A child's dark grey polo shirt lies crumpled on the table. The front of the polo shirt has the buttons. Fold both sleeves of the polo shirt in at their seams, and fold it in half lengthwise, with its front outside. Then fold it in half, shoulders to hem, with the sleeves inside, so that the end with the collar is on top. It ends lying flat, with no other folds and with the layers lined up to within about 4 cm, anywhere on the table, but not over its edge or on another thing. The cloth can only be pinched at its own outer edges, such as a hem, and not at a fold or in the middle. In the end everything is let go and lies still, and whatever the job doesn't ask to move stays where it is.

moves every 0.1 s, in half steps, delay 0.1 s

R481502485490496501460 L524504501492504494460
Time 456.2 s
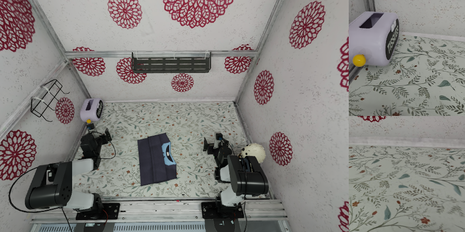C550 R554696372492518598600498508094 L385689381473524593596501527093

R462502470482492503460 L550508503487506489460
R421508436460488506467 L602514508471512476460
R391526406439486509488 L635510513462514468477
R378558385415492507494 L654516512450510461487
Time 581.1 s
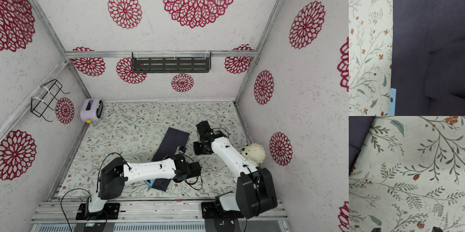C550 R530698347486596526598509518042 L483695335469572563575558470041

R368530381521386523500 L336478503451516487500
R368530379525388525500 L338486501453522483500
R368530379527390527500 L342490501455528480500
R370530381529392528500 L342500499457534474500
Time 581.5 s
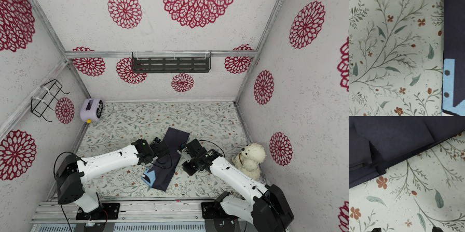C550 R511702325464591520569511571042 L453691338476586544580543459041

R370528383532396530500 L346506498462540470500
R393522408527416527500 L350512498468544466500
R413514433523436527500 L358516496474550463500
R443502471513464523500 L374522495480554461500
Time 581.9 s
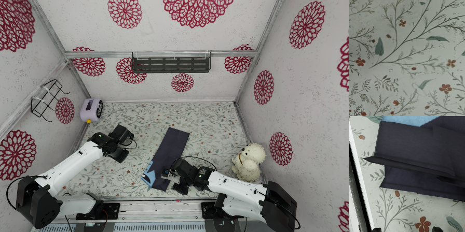C550 R494708306448585508523504597042 L422691340491596528584522450041

R467502486507480514500 L388522494486556459500
R482504493502490508500 L446514493496552468500
R488508491498492506500 L495508490499544478500
R492510492496494504500 L531498490503538486500
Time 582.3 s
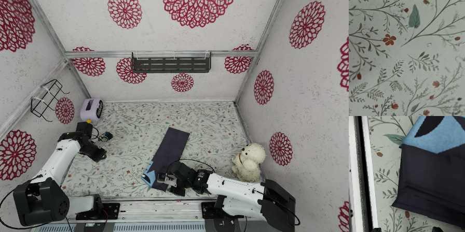C550 R490707304442581509514499599042 L400695341509598520580505440041

R495512490496494504500 L529494490503524490500
R497512490496494502500 L519496489500514492500
R498508492 L515496489498508494500
R498502496 L511496489498506494500
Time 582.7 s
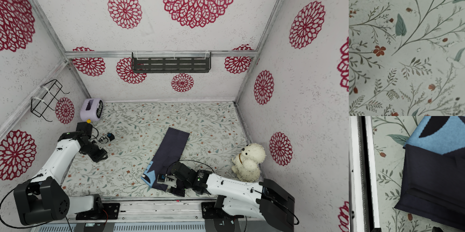C550 R489708304441580506512501599042 L403695342515597521573504432041

L509498490
L504498492
L502498494
hold
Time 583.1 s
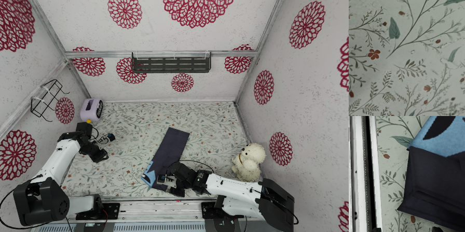C550 R489708303440580505510501599042 L404694341517596520571502430041

hold
hold
hold
R507506516502514506500
R512510529503526512500
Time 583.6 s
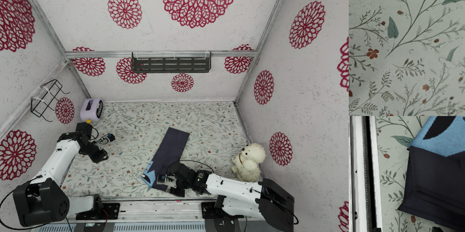C550 R489708303440580505510501599042 L404694340518596520571502430041

R519518557509550527500
R517514585514570541500
R489506592517562547500
R455488590519548549500
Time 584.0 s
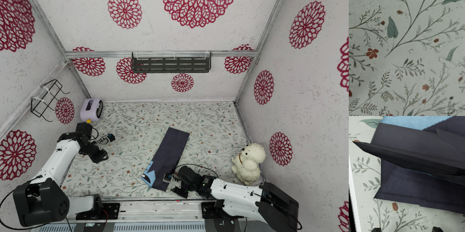C550 R494715307437576516526501597042 L404694340518596520571502430041

R425466582522530545500
R418454572522520543500
R431454556518514535500
R439454549516512529500
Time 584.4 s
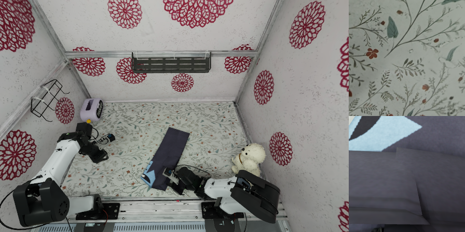C550 R488719316431565531542502591042 L404694340518596520571502430041

R464456534513510521500
R483456521509508515500
R510462505506506506500
R530472492502506500500
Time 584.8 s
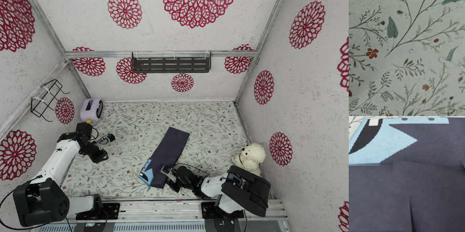C550 R485716319427559534543501590042 L404694340518596520571502430041

R555486479495506490500
R572504472489506479500
R564494469486502469500
R554486471482500461500
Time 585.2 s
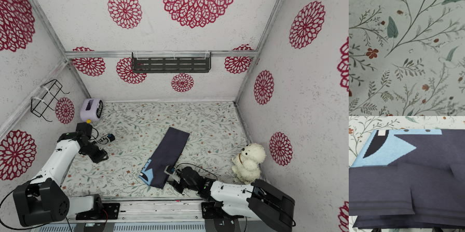C550 R490710316426558535544501590042 L404694340518596520571501430041

R510490460480480455500
R471492450482462455500
R453508443486452461500
R451522439488450465500
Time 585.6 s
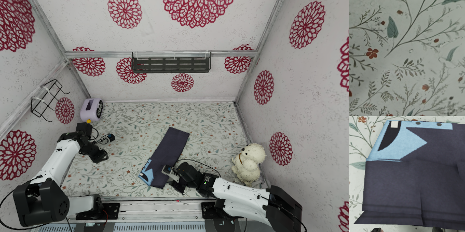C550 R489705312434572524535500594042 L404694340518596520571501430041

R472512458495466480500
R481494479498480492500
R492488492502492500500
R494488498
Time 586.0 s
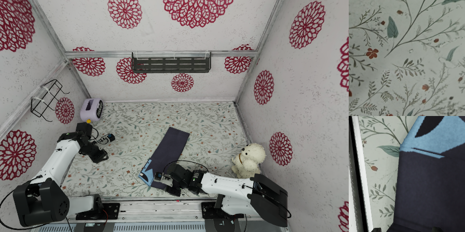C550 R485709305441580510519502598042 L404694340518596520571501430041

R492488500
R492488498
R492488500
R494490500
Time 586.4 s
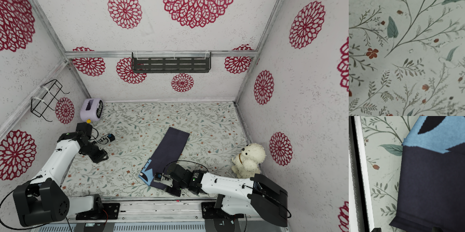C550 R485709305441580509518501598042 L404694340518596520571501430041

R496492502
R498496502
R498496502
hold
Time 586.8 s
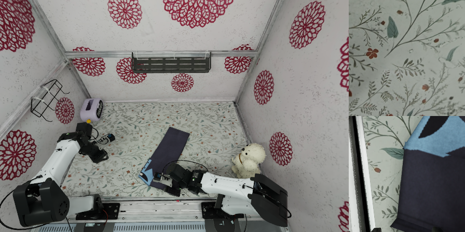C550 R484708305441580509517501599042 L404694340518596520571501430041

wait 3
R488502503
R476502505500504500500
R455516510
R443530515500508500500
R449538519500510500500
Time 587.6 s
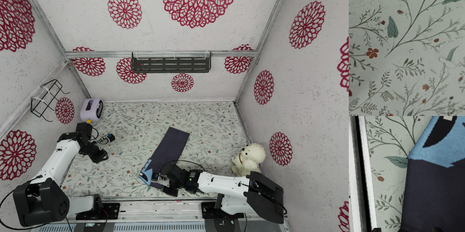C550 R481708305441580509516501599042 L404694340517596520571502430041

R459534520502510502500
R467524518504508506500
R469520516504508506500
R473518515504506504500
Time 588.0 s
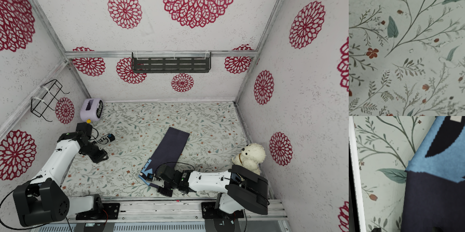C550 R475715306442581509517502598042 L404694340517596520571502430041

R477520513502506502500
R481518513502506502500
R485524509
R494524508500506498479
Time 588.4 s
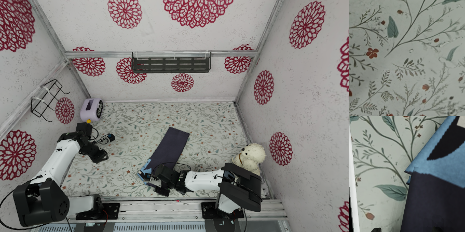C550 R471716307440580509517501598042 L404694340517596520571502430041

R502522506498506496479
R508522502498506494488
R512524501496506492500
R512524501496504494500
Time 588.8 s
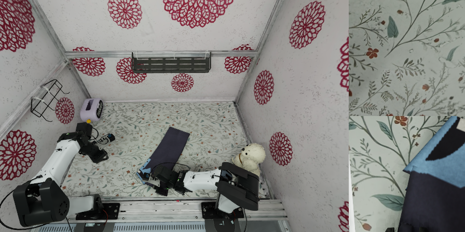C550 R469716308439578511518500598021 L404694340517596520571502430041

R512524501496504494500
R512522501498504494479
R514520501498504494479
R516518499498504492488
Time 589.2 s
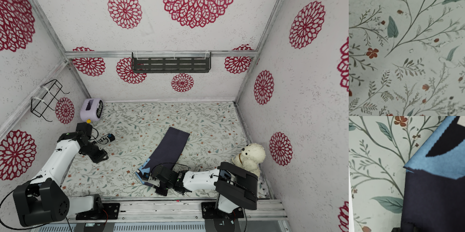C550 R469716308438578511518501598013 L404694340517596520571502430041

R516516499498502492488
R516516499498502492488
R516516497498500492490
R514516497498500494490
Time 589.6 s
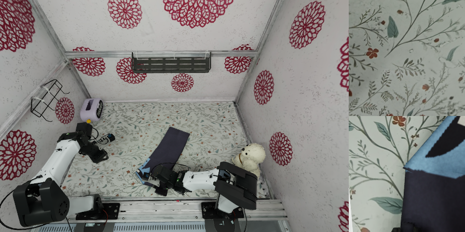C550 R469717308438578511519501598013 L404694340517596520571502430041

R514514497498500494490
R512514499498500494490
R512512499498500494490
R512512499498500494490
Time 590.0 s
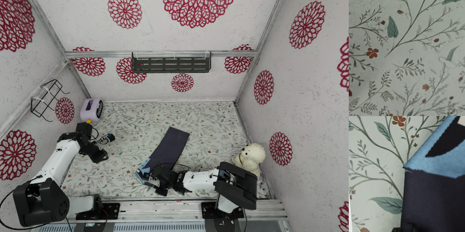C550 R469717308438578511519501598012 L404694340517596520571502430041

R512512497498500492490
R512512497498500492490
R510488499492500494490
R510464503486502495490
R513410511476502499490
R513360523468504504490
R512320543461506514490
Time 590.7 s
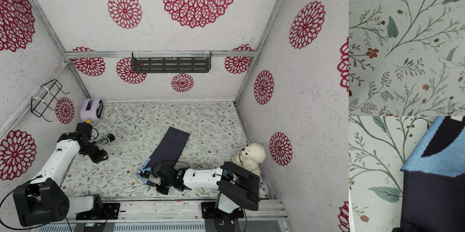C550 R471715309443581509521504598012 L404694340517596520571502430041

R513304551457506522490
R531324562455504522490
R544342567455502522490
R550364577455502524490
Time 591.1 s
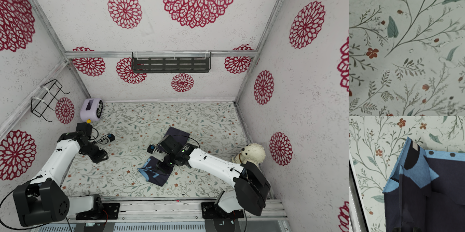C550 R476688325439579500534526590012 L404694340517596520571502430041

R551380587455502526490
R555404599460502528490
R556416607466504530490
R556442613474504531490
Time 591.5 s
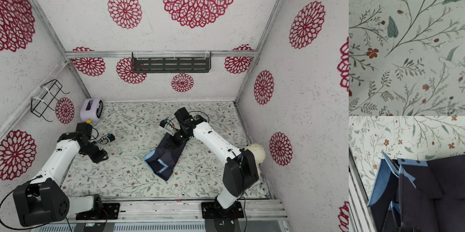C550 R485675343434575491542546578012 L404694340517596520571502430041

R556460617480506529490
R554486619486506529490
R551504623490506530490
R548526621492506530490
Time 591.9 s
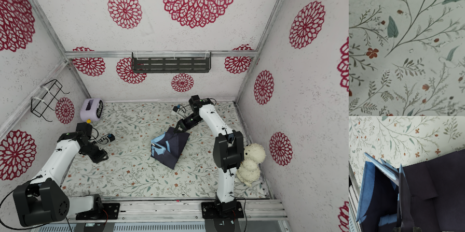C550 R499676369428568487547562563012 L404694340517596520571502430041

R546540621494508530490
R540560608498506528490
R537572602503506526490
R527582588509504523490
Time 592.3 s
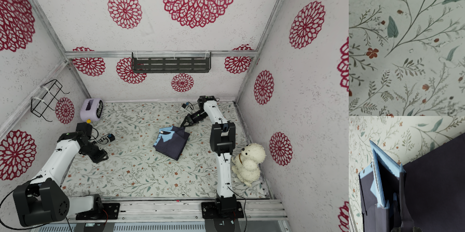C550 R509692389423562486547571553012 L404694340517596520571502430041

R520588577513502519490
R509556557517500517490
R500528546521500515490
R494490534521498515490
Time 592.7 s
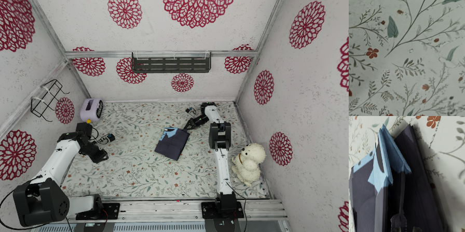C550 R514711397420559485546575548012 L404694340517596520571502430041

R496480530524498509490
R497480526520498509490
R495480524518498509490
R495478522518498509490
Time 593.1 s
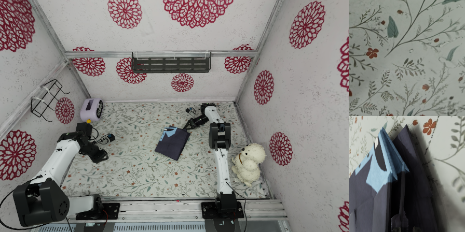C550 R513712398420558487545574550012 L404694340517596520571502430041

R497478522518498509490
R497480518514498509490
R497482514510500509490
R498486508506500506490
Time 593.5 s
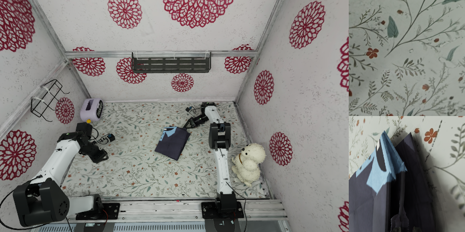C550 R513711400419558489544572554012 L404694340517596520571502430041

R498494502
R498496498
R498496498
hold
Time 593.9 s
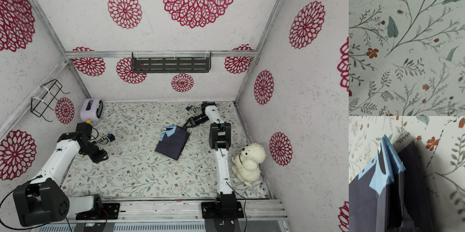C550 R513709401418556491542572556012 L404694340517596520571502430041

hold
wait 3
R508494498500502498490
R516490499504504496490
R536492498504510494490
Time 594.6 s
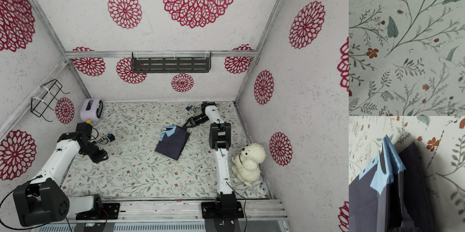C550 R513709401417555491542572556012 L404694340517596520571502430041

R554486501508514494490
R555484511514514493490
R551494517515512491490
R529496514513508491490
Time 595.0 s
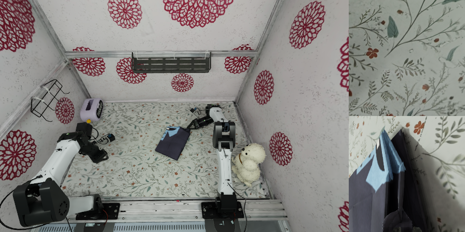C550 R520711399416555495545573551012 L404694340517596520571502430041

R513494511510504493490
R508490508511502491490
R506488508509500490490
R506488506509500490490
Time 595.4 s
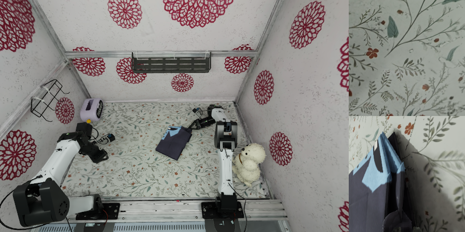C550 R522712400416554498546573551012 L404694340517596520571502430041

R506488506507500490490
R506490504507500490490
R504492502504500492490
R502496500
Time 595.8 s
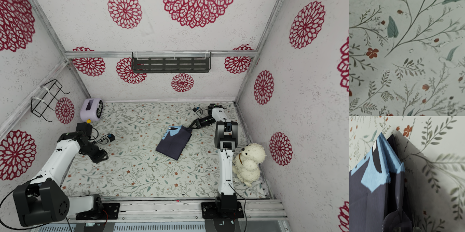C550 R523711401418557499548570553012 L404694340517596520571502430041

hold
hold
hold
hold
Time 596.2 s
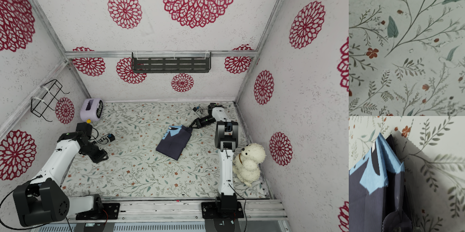C550 R523711401419558500549568554012 L404694340517596520571502430041

hold
hold
hold
R498500500500500502527
R500500500500500502527
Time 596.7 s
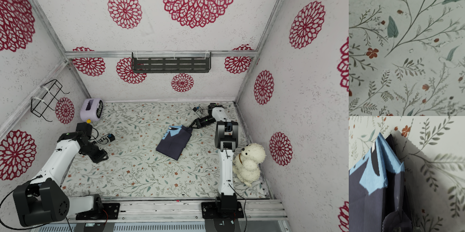C550 R523711401419558500549568554014 L404694340517596520571502430041

R500500500500500502521
hold
hold
hold
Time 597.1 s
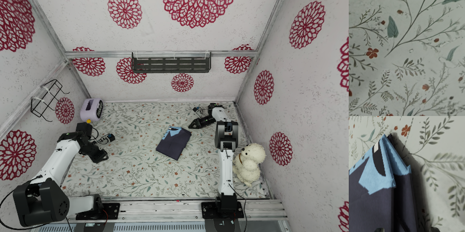C550 R523711401419558500549569554037 L404694340517596520571502430041

R502496500
R504494500
R526472499
R548450499
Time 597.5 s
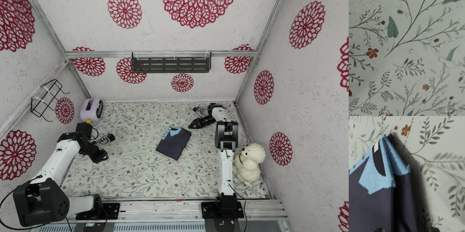C550 R523711401419558500549569553037 L404694340517596520571502430041

R569428486501502488500
R578426466497506474500
R578446424493516444505
R578450400498522418505
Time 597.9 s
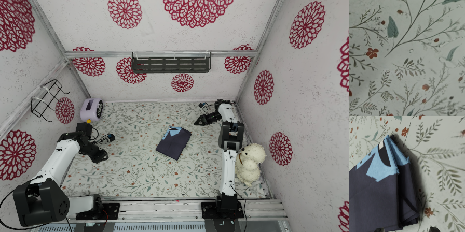C550 R532702401421561503553566554037 L404694340517596520571502430041

R582464392507530400500
R591482415518536391500
R587510441519538401500
R584524460519538413500
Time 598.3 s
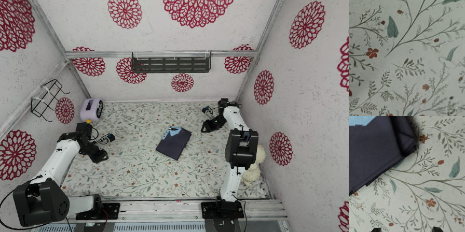C550 R542692380452587510580538547042 L404694340517596520571502430041

R566524494515530441500
R549514515514520463500
R531502528511512481500
R519502521509508488500
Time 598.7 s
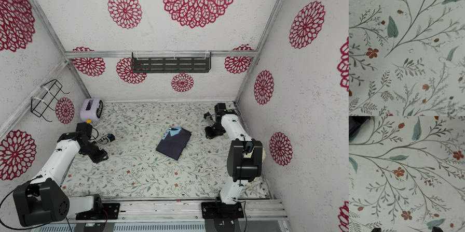C550 R550695372485597518592507538042 L404694340517596520571502430041

R511502515504506492500
R509502513504504494500
R506502508
R502502506
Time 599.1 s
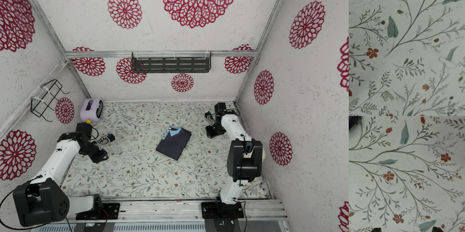C550 R552695375490597521594502535042 L404694340517596520571502430041

hold
hold
hold
hold
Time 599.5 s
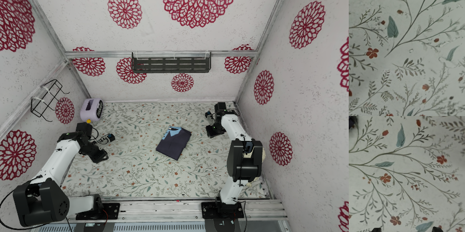C550 R553695375491597522594501535042 L404694340517596520571502430041

hold
hold
hold
hold
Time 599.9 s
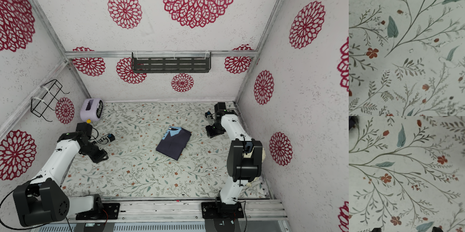C550 R553695375491597522594501535042 L404694340517596520571502430041

hold
hold
hold
hold
